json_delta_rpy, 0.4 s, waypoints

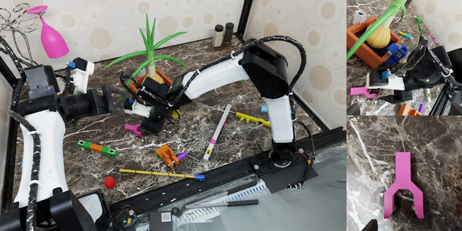R 268 88 39, 27 41 -87, 84 -54 0, 60. L 244 176 247, 40 -80 -45, -58 -60 55, 95. Camera -237 166 730, 59 -21 -78, -34 -94 0

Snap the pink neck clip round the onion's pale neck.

{"right": {"position": {"x": 7.0, "y": 12.4, "z": -13.8}, "rotation": {"roll": 0.5, "pitch": -1.1, "yaw": 0.5}}, "left": {"position": {"x": 0.1, "y": -0.1, "z": -0.1}, "rotation": {"roll": 0.0, "pitch": -0.1, "yaw": 0.0}}}
